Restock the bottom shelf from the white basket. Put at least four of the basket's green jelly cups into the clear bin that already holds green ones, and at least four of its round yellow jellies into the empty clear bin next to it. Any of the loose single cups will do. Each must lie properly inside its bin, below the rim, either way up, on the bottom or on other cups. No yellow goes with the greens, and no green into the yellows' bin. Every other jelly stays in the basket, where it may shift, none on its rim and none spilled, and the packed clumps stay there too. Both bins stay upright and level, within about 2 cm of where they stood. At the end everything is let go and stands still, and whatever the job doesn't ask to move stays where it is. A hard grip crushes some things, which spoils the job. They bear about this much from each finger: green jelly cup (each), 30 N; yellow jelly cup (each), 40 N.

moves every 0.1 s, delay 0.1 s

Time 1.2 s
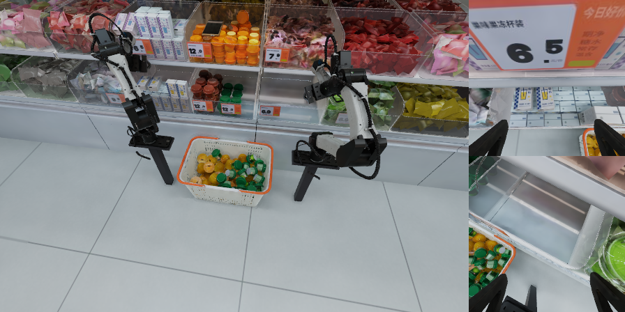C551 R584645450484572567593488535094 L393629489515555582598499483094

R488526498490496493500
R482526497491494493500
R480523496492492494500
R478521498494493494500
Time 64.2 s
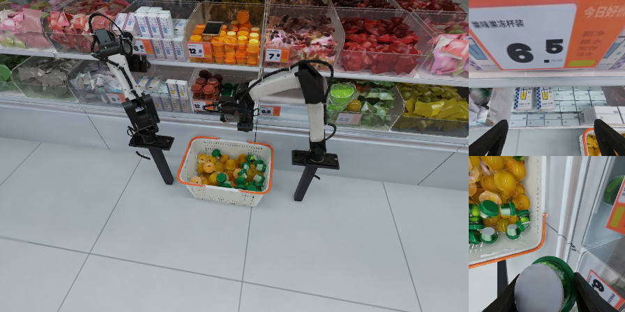C551 R515682445512590542510457590056 L392629489515555582598499483094

R493434522514501505500
R494448521512501502500
R497463516510501500500
R495471514509501501500
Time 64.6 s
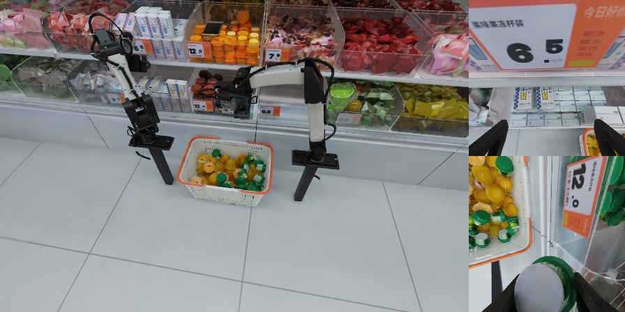C551 R510667449507587548513451586056 L392629489515555582598499483094

R496481510507502502500
R495484507505502505500
R494486505505502506500
R495486505505502506500
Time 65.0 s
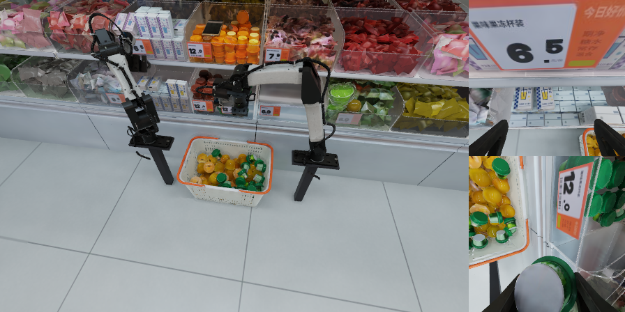C551 R508665450508587549513450586056 L392629489515555582598499483094

R495486505505502506500
R495486505505502506500
R495486505505502506500
R495486505505502506500
R495486505505502506500
R496487505504502506500
R497490504503501505500
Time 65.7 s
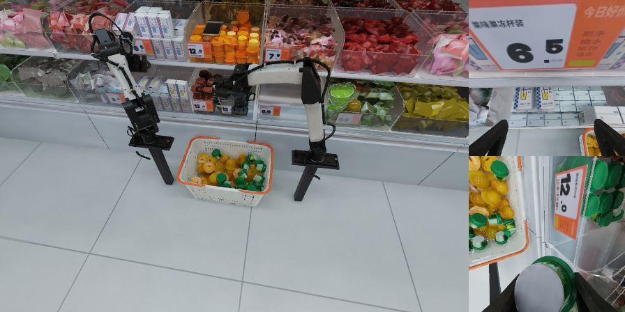C551 R508664451507586551514449585056 L392629489515555582598499483094

R498492502502501504500
R499492501502500503500
R499492501502500503500
R499492501502500503500
